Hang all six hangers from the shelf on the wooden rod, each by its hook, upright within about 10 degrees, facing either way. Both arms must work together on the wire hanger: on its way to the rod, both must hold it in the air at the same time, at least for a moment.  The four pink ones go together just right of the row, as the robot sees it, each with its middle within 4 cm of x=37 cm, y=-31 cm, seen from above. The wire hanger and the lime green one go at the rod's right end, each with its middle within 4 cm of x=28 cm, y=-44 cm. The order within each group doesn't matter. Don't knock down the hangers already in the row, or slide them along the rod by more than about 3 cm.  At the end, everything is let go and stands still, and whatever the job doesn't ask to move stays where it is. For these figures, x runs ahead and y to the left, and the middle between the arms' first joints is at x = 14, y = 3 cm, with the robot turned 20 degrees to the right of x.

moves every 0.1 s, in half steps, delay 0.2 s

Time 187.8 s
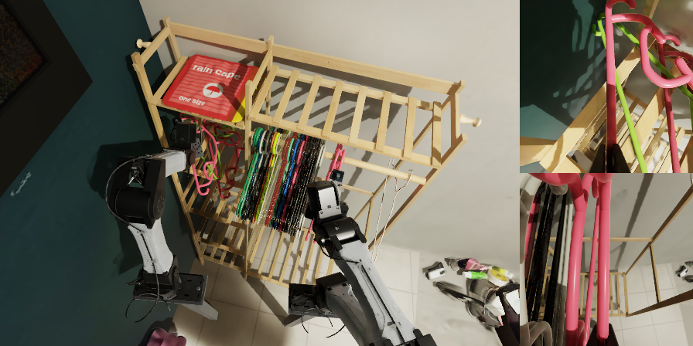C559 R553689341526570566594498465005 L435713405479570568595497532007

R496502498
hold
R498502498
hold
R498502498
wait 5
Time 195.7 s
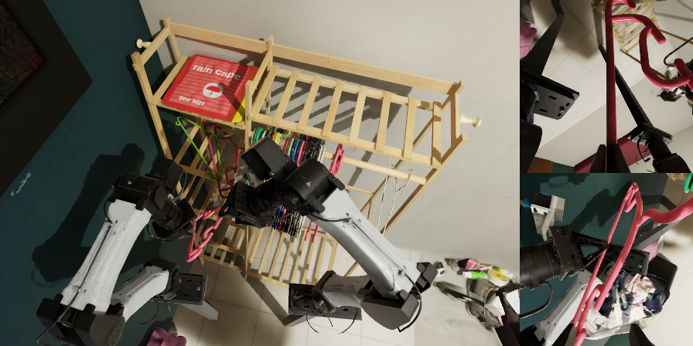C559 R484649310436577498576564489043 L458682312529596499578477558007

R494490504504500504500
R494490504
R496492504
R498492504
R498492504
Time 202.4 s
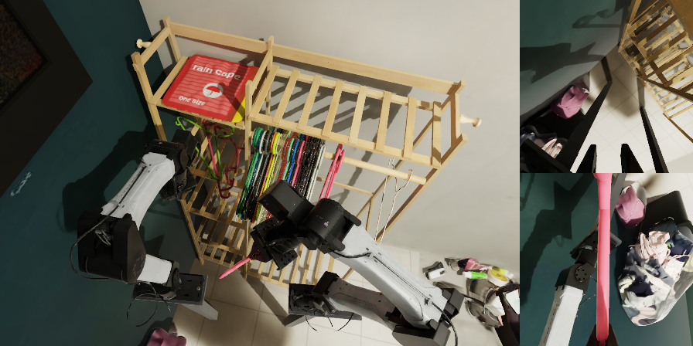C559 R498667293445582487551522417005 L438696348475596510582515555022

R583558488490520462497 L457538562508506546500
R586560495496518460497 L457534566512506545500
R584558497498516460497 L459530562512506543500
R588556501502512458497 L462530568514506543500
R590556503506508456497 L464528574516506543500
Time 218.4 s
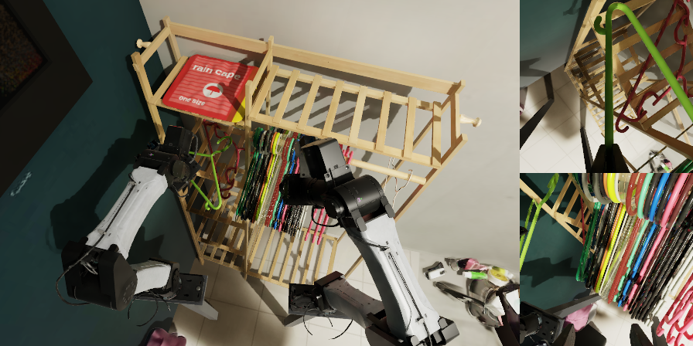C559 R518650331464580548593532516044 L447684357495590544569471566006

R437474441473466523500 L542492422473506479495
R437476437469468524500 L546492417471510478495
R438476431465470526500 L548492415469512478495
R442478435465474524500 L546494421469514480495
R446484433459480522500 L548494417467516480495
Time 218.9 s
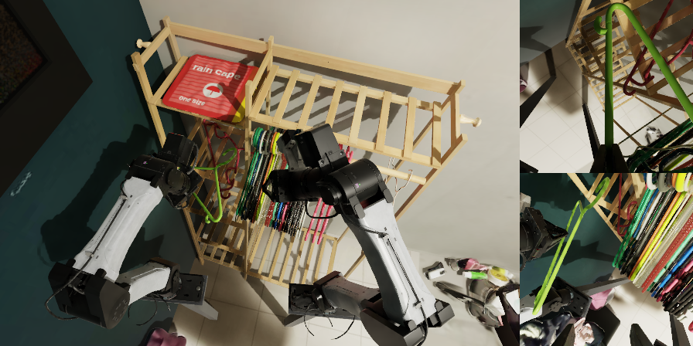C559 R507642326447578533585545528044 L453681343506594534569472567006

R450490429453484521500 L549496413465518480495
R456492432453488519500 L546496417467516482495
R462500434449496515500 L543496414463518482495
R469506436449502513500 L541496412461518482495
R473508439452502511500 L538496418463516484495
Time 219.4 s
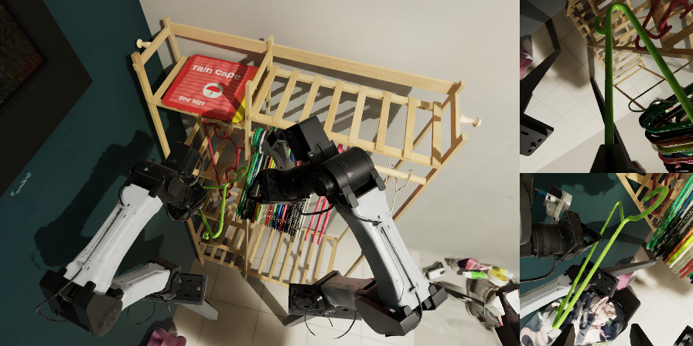C559 R499639319437576515577559525044 L461681329517597518573475563006

R477514445452508507500 L534496424465516486495
R481520451452510503500 L528496432467512488495
R484526455454510500500 L525496439467510490495
R486526459460508498500 L519498449471508490495
R484528465462508498500 L518496453474508491495
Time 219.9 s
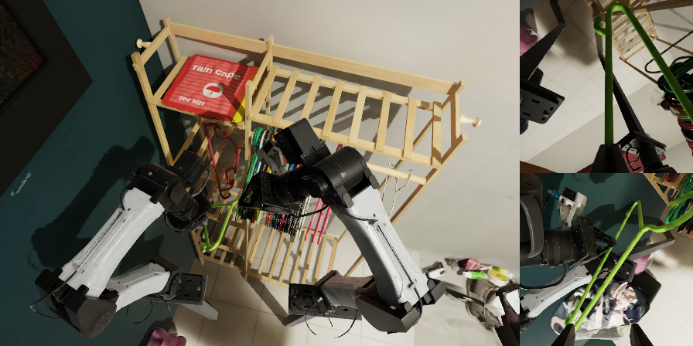C559 R495639313434575504575565509044 L466681317524597501579480558006

R484526469464510500500 L516498457476506493495
R485526473466512500500 L514498459476506493495
R483524475470510502500 L512498461478506495495
R485516477476506503500 L510498467480504495495
R487516477478508503500 L509500474482504497495
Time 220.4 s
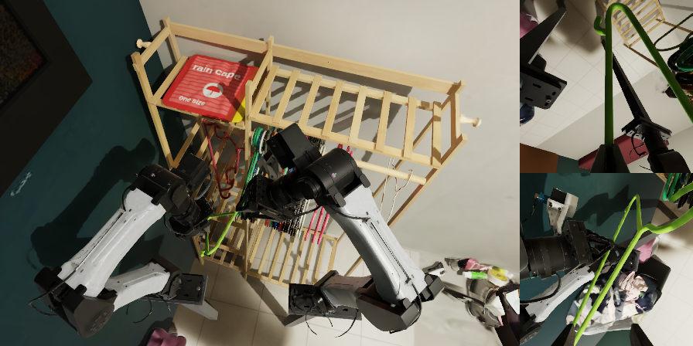C559 R493642311436577499577564492044 L468680312527596493580481556006

R485514477478508503500 L507500478484502497495
R487514477480506503500 L507500482484500497495
R491510478484504503500 L507500482484500497495
R495508480488500503500 L505500482484500497495
R497506478490498503500 L505500482484500497495
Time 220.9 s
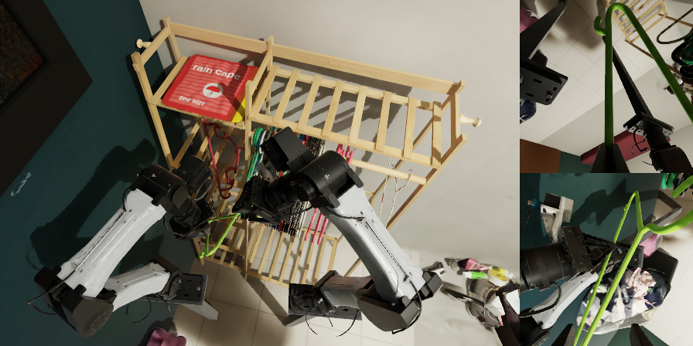C559 R491645311436577497576563482044 L468680311528596491581482556006

R497506476490496503500 L505500482486500499495
R497506476490496503500 L505500482486500499495
R497508476490496503500 L505500484486500499495
R499508476490496503500 L505500484486500499495
R499508476490496501500 L505500484486500499495
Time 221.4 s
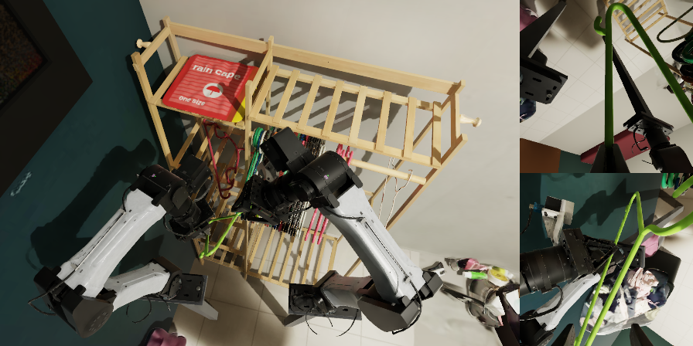C559 R491644311435576497575563480044 L468680310528596491581482556006

R499506476490496501500 L505502484486500499495
R497506476490496501500 L505500484486500499495
R499506478490494501500 L505502484486500499495
R499506478492494500500 L505502484486500499495
R499506478492496502500 L505502484486500499495
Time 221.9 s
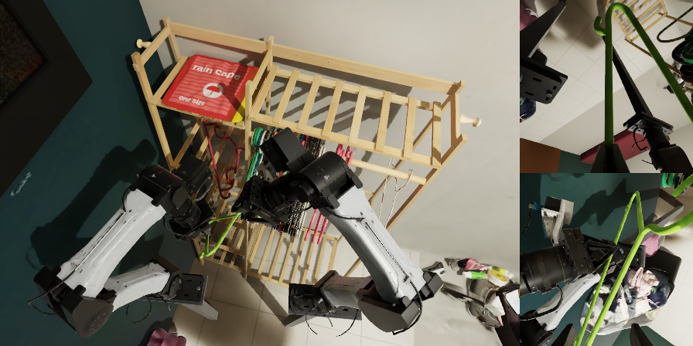C559 R491645311435576497575563480044 L468680310528596491581482556006

R499506478492496500500 L503500484486500499495
R499506478492494500500 L503502484486500499495
R499508478492494500500 L503502486486500499495
R499506478492494500500 L503502488488500499495
R499506478492496500500 L503502490488500499495
R499506478492494500500 L503502490488500499495
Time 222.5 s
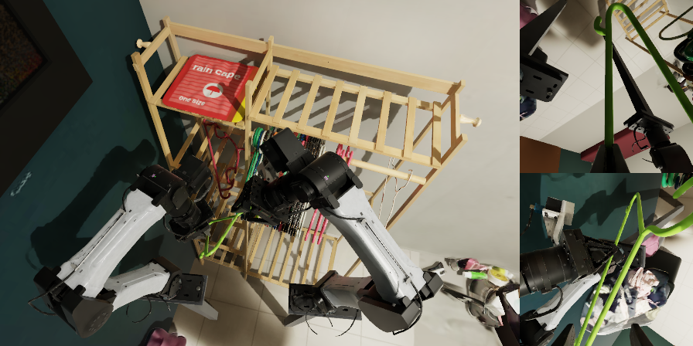C559 R491645311435576497575563480044 L468680310528595490581482556006

R499506478492494500500 L503502490488500499495
R499506478490496503500 L503502490488502499495
R499506478490496503500 L503502490490502499495
R499506478490494503500 L503502490490502499495
R499506478492494502500 L503500490490502499495
R499506478492494502500 L503500490490500499495
R493512478486502501500 L503500490490500499495
R489518479480508501500 L503500490490500499495
R483528477472516502500 L504500492490500499495
R479532477466522502500 L504502492490500499495
R477532477464528502500 L502500492492500500495
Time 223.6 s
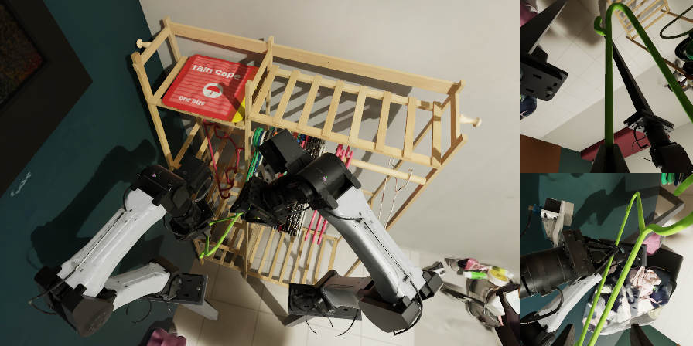C559 R490646311435576497575562476044 L469680309528595489581483556006

R473530477462532502500 L502500492492502500495
R475530479464532502500 L502500494492500500495
R477526481466530502500 L502500494494500500495
R481522483470526502500 L502500496
R483520483472520502500 L502500496
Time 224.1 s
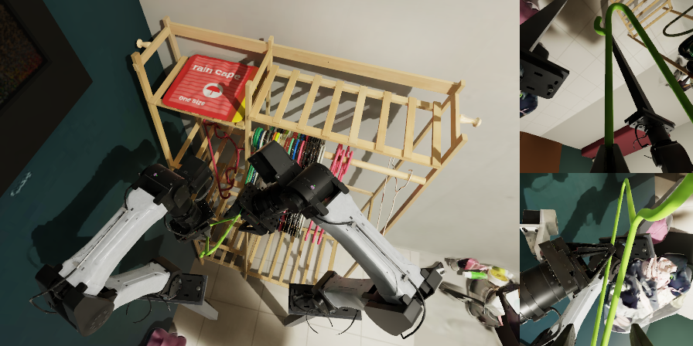C559 R486652309435576495568555452044 L469680309528595487581484557006

R485520481474518501500 L502500496
R487520481476516501500 L502500496
R489520479478514501486 L502500496
R489518479480512501486 L502500496
R493514478484508501492 L502500496
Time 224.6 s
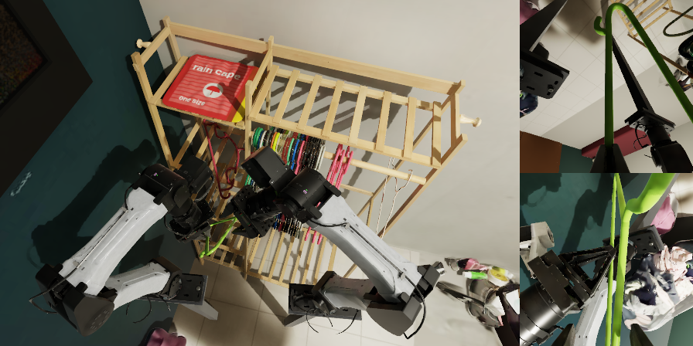C559 R483655309434575495560549437041 L469680309528595487581484557006

R497512480486504501500 L502498496
R501510480490500501500
R503510480490498501500
R503510480492496500500
R501510480492496500500
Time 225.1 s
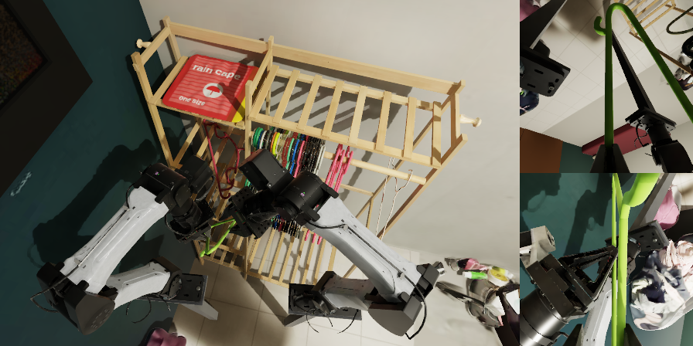C559 R482655309434575496556546432031 L469680308528595485581485557006

R501510480492496500500
R501510480492496500500
R503510480492496500500
R501510480492496500500
R501508480492496500500
R501506482494496500500
R501506482494496500500
R501506482494496500500
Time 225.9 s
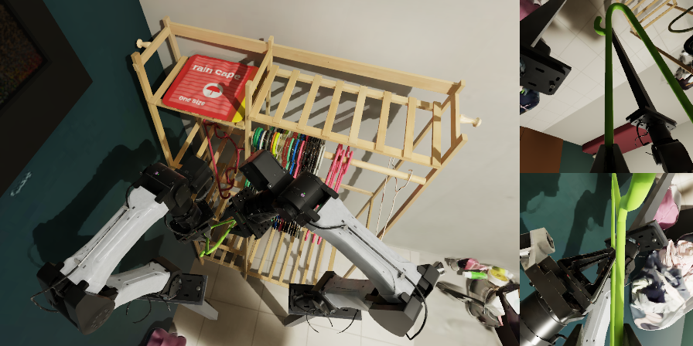C559 R482656309434575496556546431031 L469680308528595484581485557006

R501506482494496500500
R501506482494496500500
R501506482494496500500
R501506484494496500500
R499502488494498500500
R500502494
R500502494
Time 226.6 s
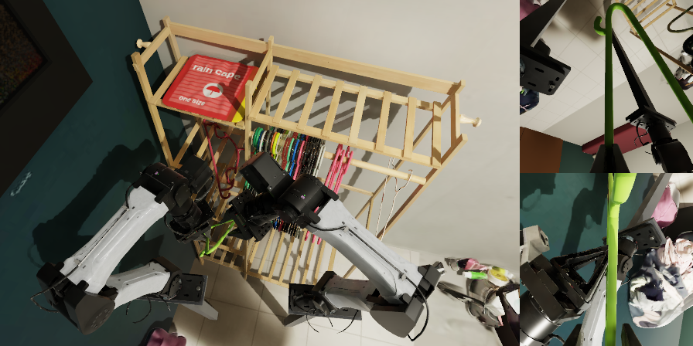C559 R482656307434575494557545431031 L469680308528595485581485557006

R500502496
R500502496
R502502496
R502502496
R500502496498498500470
R502502496498498500470
R502502496498498500489
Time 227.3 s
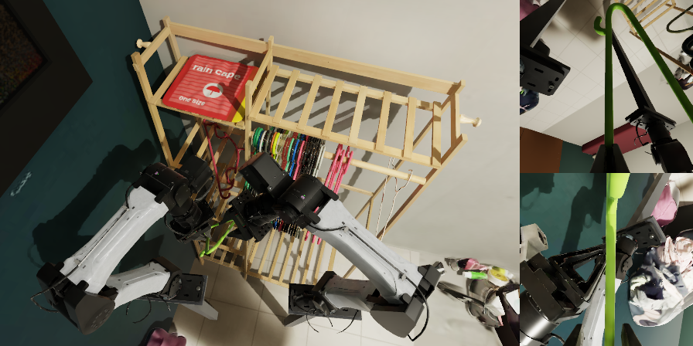C559 R482656307433574494557545431022 L469680308528595485581485557006

hold
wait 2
L500502500500500500518
L500502500500500500517
L500502500500500500514
hold
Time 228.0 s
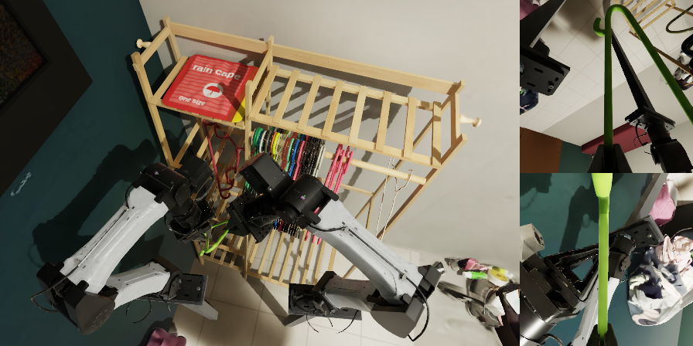C559 R482657306434575492557544430005 L469680308529595485581485557016

hold
hold
L487494515508496504500
L474488531516492505500
L465488558527492511500
L460492576533492514500
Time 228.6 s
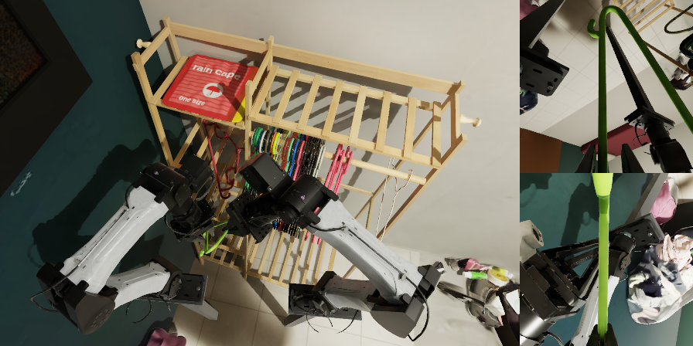C559 R482656306433574492557544431005 L469679309529595486580484558023

R516508497496506494497 L469510586533500516500
R534514494489512491497 L479526593529504518500
R538516490487514489497 L486528581525506515500
R555524485481522485497 L486532583525506515500
R567530478477526481497 L483538585525506517500
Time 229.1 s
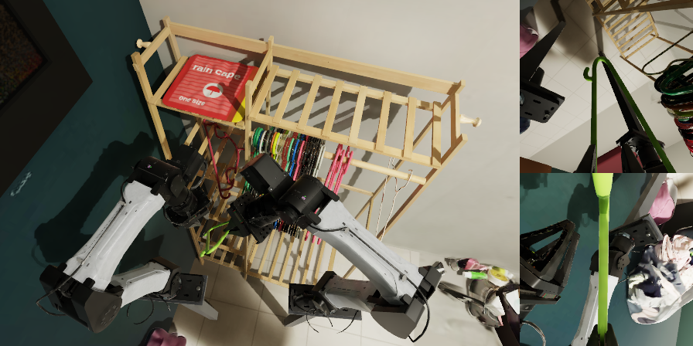C559 R483657306434575492557543430005 L465680322523597501579480558023

R565530478477526481497 L484534573521506515500
R569534476475528477497 L482540579521506517500
R573540472473530475497 L478540583523506519500
R567538476473528477497 L478536575521504517500
R571542472473530475497 L476538579521504519500
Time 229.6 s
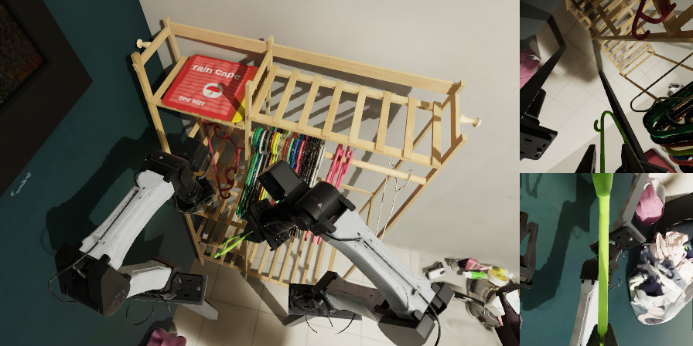C559 R493661303438578492550532420005 L464686335517598511582480553023

R575546472473530473497 L472538584523504521500
R567544472475528473497 L474536574521504519500
R571550474476528471497 L470538576521504521500
R575554474476530469497 L466538580523504521500
R571552476478528471497 L468536574521504521500
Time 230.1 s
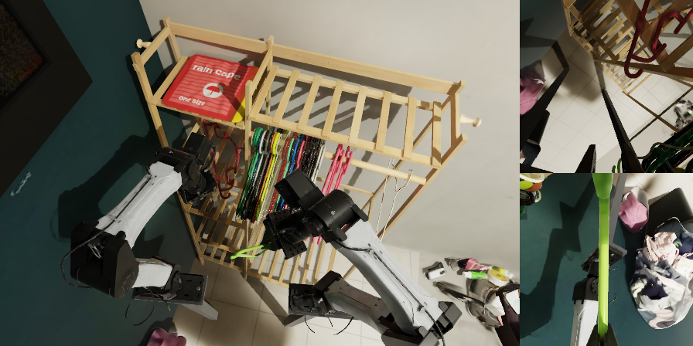C559 R505668300446584492539516410005 L461693347509598520585482549023

R573554480480524469497 L466536572521504521500
R575560482484522467497 L466534574521504521500
R579564484486522465497 L464534574521502523500
R583564488490512462497 L462536574519502523500
R586562491494506460497 L460534572521502523500
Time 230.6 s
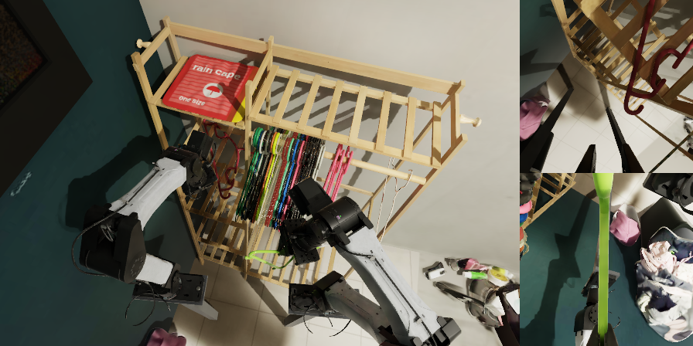C559 R516678298457590492526504403005 L457700359501596529588486545023

R588564493496500460497 L458534574521502525500
R594558493500488458497 L456536580523502527500
R600550495502478458497 L455538587524502529500
R584536492502476464497 L458530574521502525500
R580524492502468466497 L458526578523502525500
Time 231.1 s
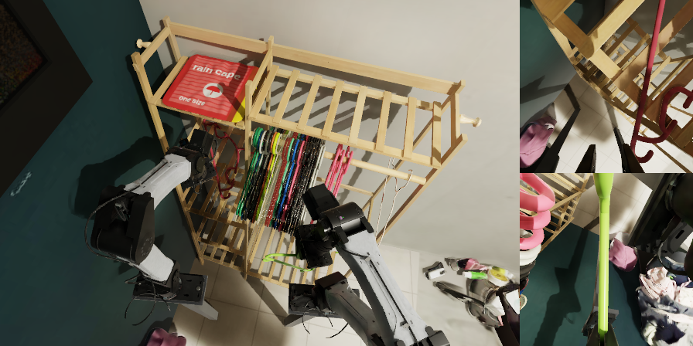C559 R530689300474596495522501402005 L452708371491592538590492542023

R576512494502462468497 L461522586525504525500
R568506492500468472497 L466520576521502523500
R566496494503466474497 L473516586523502521500
R566488496505462474497 L479504597527504519500
R558486495503466478497 L483494593527504517500
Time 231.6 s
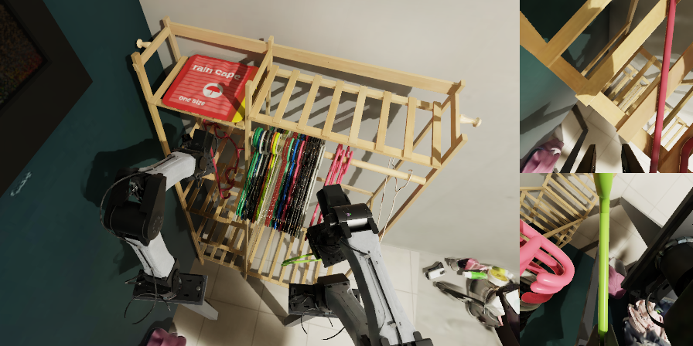C559 R542693303490599499537503407005 L448716383482587545592499539023

R556470501509466477497 L491492597527504515500
R557456509515466477497 L499490600527506513500
R550458507515470479497 L501490590523506511500
R550456507517470479497 L507488590525506509500
R548456507519470479497 L513484591524508507500
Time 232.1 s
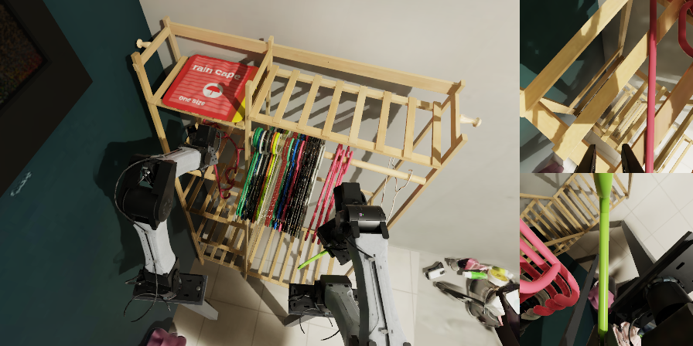C559 R551690306499600508553507416005 L448719398480581555594500535023

R542458506517476481497 L512482583524506505500
R539456512523472481497 L516486581524506505500
R539454520529470480497 L522490579524508503500
R541450526535468478497 L516506565520506503500
R538448532539464476497 L510520546516504501500
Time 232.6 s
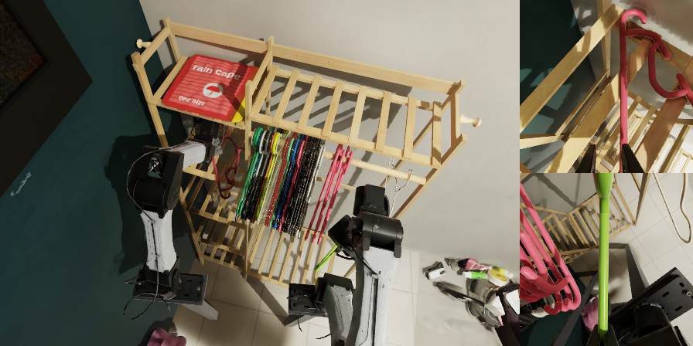C559 R559683308506597523565514425005 L451719411482575563595498530023

R534452534539462474497 L507514526512502501500
R532456538541460472497 L505504520510502501500
R534462540538458468497 L505496516508502502500
R534470540536458466497 L503498512508502502500
R536482538530458466497 L503500512506502502500
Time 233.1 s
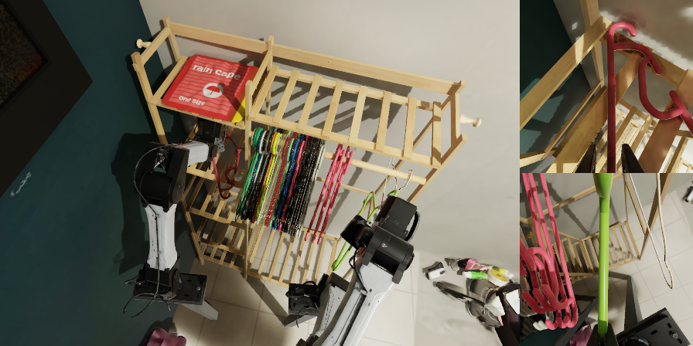C559 R567675312514588546577519439005 L452722417483572567596497528023

R536486536528460466497 L503500510506502502500
R528488533522464471497 L503502510
R524488529521468473497 L502502508
R519488525519472475497 L502502508
R519492519517478479497 L502502508
